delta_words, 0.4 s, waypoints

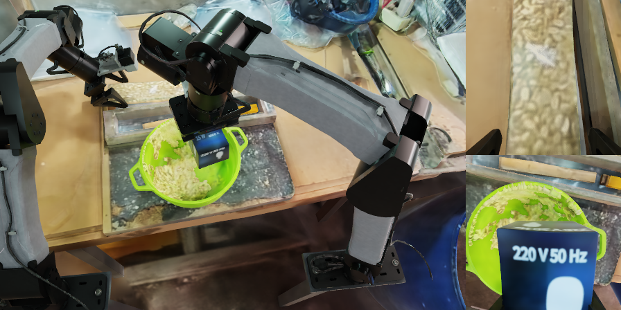R -31 511 340, -10 97 23, 92 0 40, 54. L -250 680 553, 58 81 6, 13 -2 -99, 81. Camera 736, 4 88 48, 100 -5 0

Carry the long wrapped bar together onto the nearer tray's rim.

R left 20 down 50 near 9 ccw 2 tipright 1 close 5 L down 1 tipaway 0 open 1
